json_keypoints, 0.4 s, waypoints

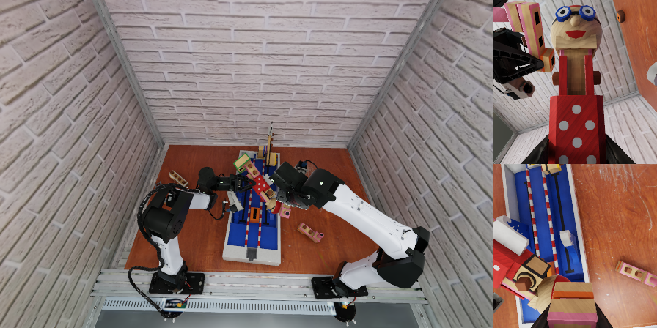R 245 -100 268, 50 1 -87, -24 -96 -14, 31. L 319 25 223, -4 -100 7, 42 -8 -90, 46. Camera -118 50 890, 63 1 -78, 2 -100 1
{"right": {"points": [185.3, -101.3, 371.6, 251.4, -76.0, 271.4, 239.4, -124.7, 264.1]}, "left": {"points": [323.0, 144.2, 214.7, 332.8, 22.1, 192.9, 304.8, 27.0, 252.5]}}

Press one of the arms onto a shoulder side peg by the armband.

{"right": {"points": [175.6, -56.4, 366.5, 247.3, -34.0, 272.4, 246.7, -53.7, 269.3]}, "left": {"points": [326.9, 146.5, 204.5, 329.4, 26.1, 201.5, 320.1, 27.2, 219.4]}}
